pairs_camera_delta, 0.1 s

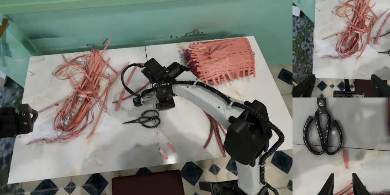R 60 24 746, -5 35 93, -23 -92 33, 31. L -343 50 468, -7 -9 99, 99 -12 6, 94. Camera 763, 0 -40 -92

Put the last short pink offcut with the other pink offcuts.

R: position x=+4 y=+5 z=+15 rotation rx=-2.9 ry=+0.3 rz=-7.3 grip=+1 | L: position x=+0 y=+0 z=+0
